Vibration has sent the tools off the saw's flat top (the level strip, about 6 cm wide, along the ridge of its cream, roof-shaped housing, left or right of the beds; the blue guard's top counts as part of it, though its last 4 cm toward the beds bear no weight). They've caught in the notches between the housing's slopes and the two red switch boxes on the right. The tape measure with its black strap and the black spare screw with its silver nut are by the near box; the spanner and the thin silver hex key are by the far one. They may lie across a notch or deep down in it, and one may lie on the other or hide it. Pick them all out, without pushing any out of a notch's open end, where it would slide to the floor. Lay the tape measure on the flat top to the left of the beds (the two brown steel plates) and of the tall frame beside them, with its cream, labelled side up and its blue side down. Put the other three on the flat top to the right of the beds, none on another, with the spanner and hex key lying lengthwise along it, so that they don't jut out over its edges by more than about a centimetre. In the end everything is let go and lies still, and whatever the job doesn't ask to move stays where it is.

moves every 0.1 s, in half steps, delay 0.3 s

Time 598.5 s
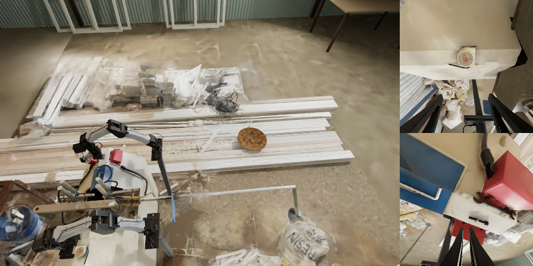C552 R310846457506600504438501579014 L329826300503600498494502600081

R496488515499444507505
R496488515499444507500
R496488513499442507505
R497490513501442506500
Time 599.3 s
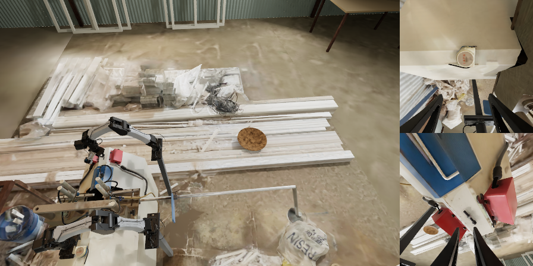C552 R309843460500600503407498536026 L329826300503600498494502600081

R498490510499442507506
R499490507498442505500
R498510505498448505500
R497524504496458504500
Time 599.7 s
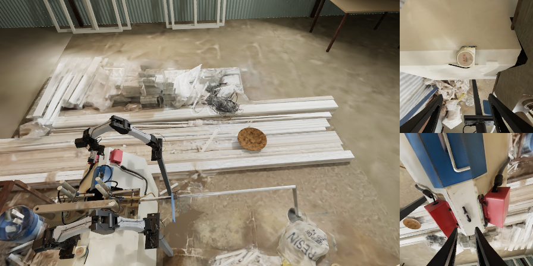C552 R309842462496600502401496510033 L329826300503600498494502600081

R500528500496470502500
R496526497495480503500
R495526494496488504500
R498530496496492502500
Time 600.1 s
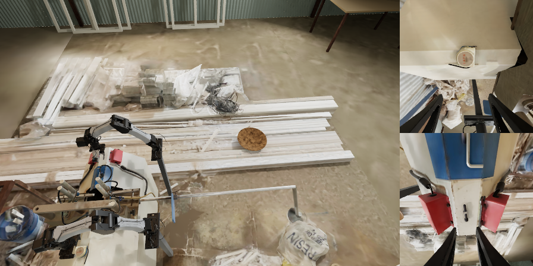C552 R309844464495600502401496489035 L329826300503600498494502600081

R498528496
R498526496
R501530497
R505536497
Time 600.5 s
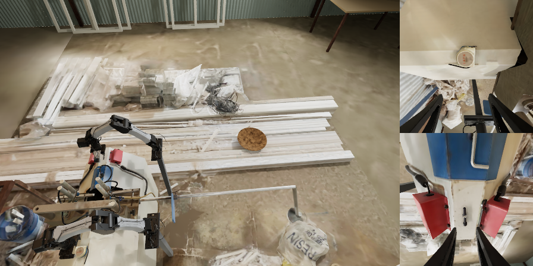C552 R308846463493600501401493485035 L329826300503600498494502600081

R504532498
R505528497
R505526497
R508526498499500494500
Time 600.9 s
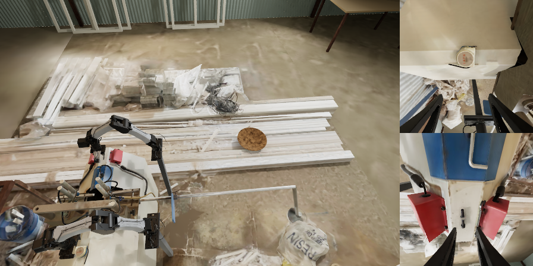C552 R308848463492600500402492484035 L329826300503600498494502600081

R508526498499500494500
R508526498499500494500
R508526498499500494500
R508526498499500494500
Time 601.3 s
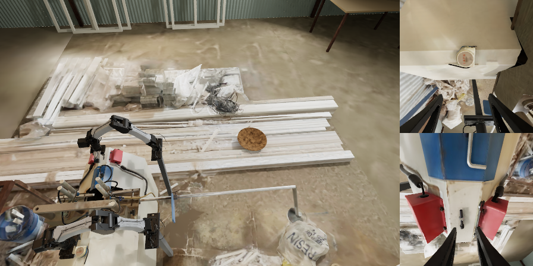C552 R307848463491600500402491484035 L329826300503600498494502600081

R508526498499500494500
R508524498499500494500
R508520498499500494500
R506512499
R504504498
R504504498
R504504498
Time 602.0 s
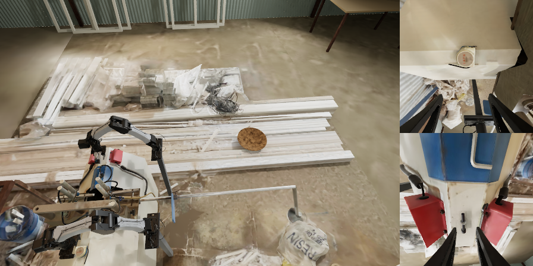C552 R308850463493600500401493484035 L329826300503600498494502600081

R504504498
R504504498
R504504498
R502504499
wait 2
R504510500
R508516498
R506522499
R501518497
R495514498
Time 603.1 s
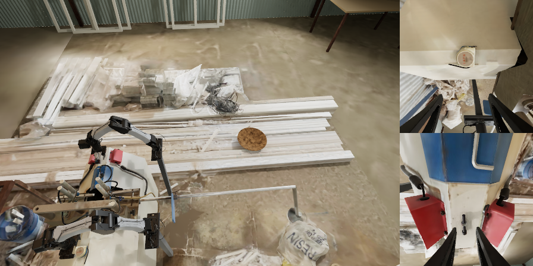C552 R309852463494600500401494484035 L329826300503600498494502600081

R495516498
R495518498
R496518497
R496512497
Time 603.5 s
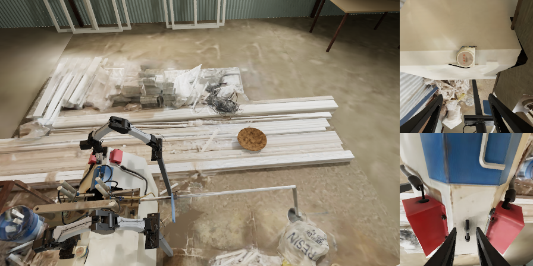C552 R309855463494600500401494484035 L329826300503600498494502600081

R499512498
R500512500
R500512500
R500512500500500500495
R501512497500500500495
R499512498500500500490
R496512497498500501490
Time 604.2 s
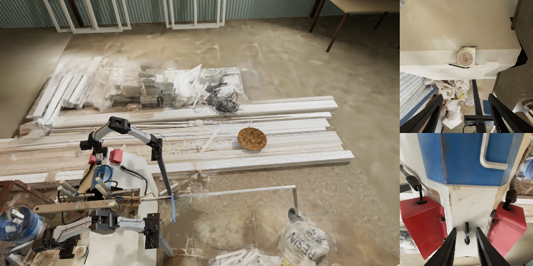C552 R309855463495600500401495484033 L329826300503600498494502600081

R495512498499500503490
R492510497499500503490
R489510496500500504490
R487510497498500505492
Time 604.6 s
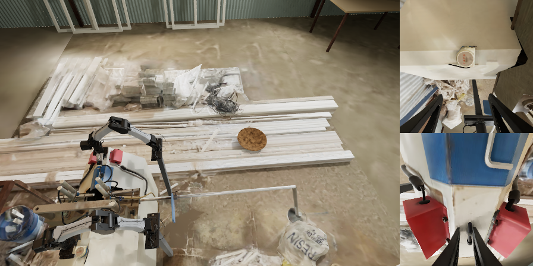C552 R311855463496600500401496484020 L329826300503600498494502600081

R487510496498500505494
R487510496498500505494
R487510496498500505495
R487510497498500505495
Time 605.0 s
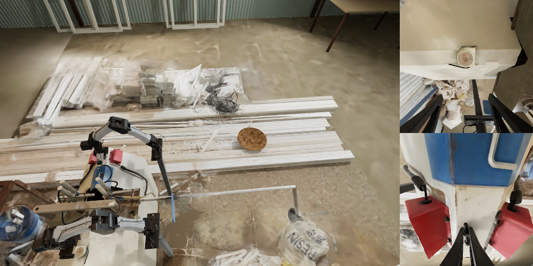C552 R311856463497600500401497484011 L329826300503600498494502600081

R487510496498500505505
R487510496
R487510496
R487510496
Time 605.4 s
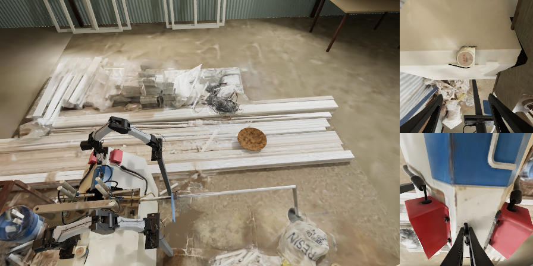C552 R311856463497600500401497484011 L329826300503600498494502600081

R487510497
R487510497
R487510496
R487510496
R492486497
R496464496
R496452469496506504500
R493440441494510505500
R492438435494512505500
R494452425493512504500
R499470436494514501500
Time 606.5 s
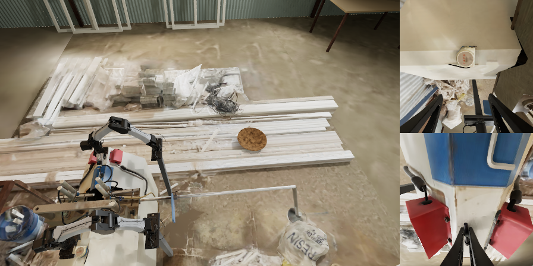C552 R311854461497600500401497486011 L329826300503600498494502600081

R497480450495514498500
R499500467496512497500
R499516480496510497500
R499512489497508499500
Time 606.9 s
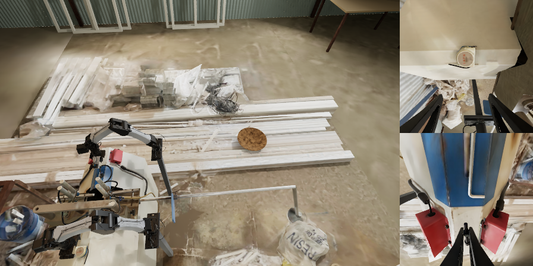C552 R309849450494600496401494490011 L329826300503600498494502600081

R498514492
R498516492
R499520494
R496518493
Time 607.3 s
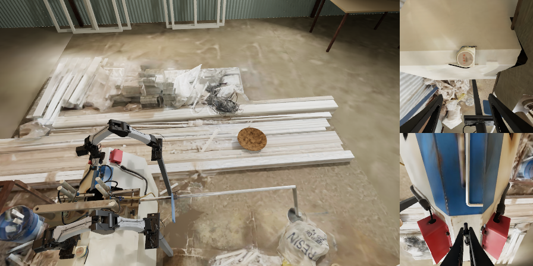C552 R309851449496600496400495494011 L329826300503600498494502600081

R496516493
R496516493
R497516495
R499512494
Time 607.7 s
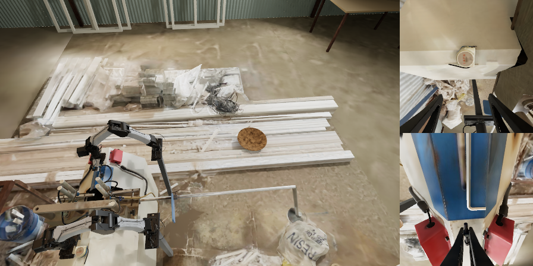C552 R310854449496600496400495494011 L329826300503600498494502600081

R499508494
R502508495
R502508495
R502508495
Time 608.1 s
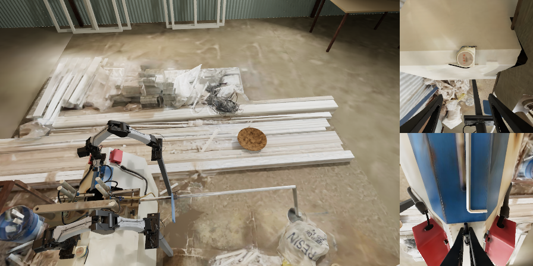C552 R310855449496600495400495494011 L329826300503600498494502600081

R502508495
R502508495
R502508495
R502508495502498499514
R502508495502498499514
R503506496502498499509
R509508496
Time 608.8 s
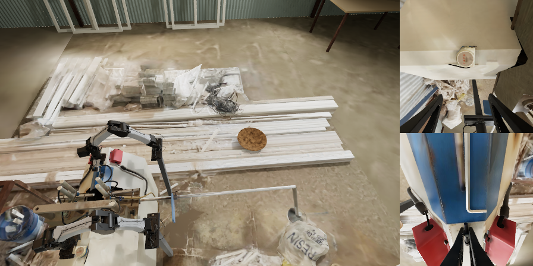C552 R309856449495600495400495495015 L329826300503600498494502600081

R509508496
R509508496
R509482500500500496500
R510458502
R504444516491510491508
R494428528483520488508
R483430538476530487513
